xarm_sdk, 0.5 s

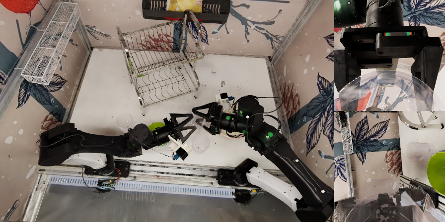R 159 -68 294, 28 91 -31, -10 -30 -95, 72. L 131 -45 289, 41 -89 21, -10 -27 -96, 79. Camera -176 32 951, 47 2 -88, 7 -100 1
right.set_servo_cartesian([158.6, -67.5, 293.7, -108.2, 0.2, -17.5])
right.set_gripper_position(678)
left.set_servo_cartesian([130.8, -44.8, 289.5, -77.7, -11.2, -157.9])
left.set_gripper_position(743)

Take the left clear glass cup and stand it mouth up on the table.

right.set_servo_cartesian([155.9, -73.4, 292.7, -108.8, 0.5, -17.5])
right.set_gripper_position(847)
left.set_servo_cartesian([130.1, -44.5, 291.6, -77.7, -11.2, -158.4])
left.set_gripper_position(357)
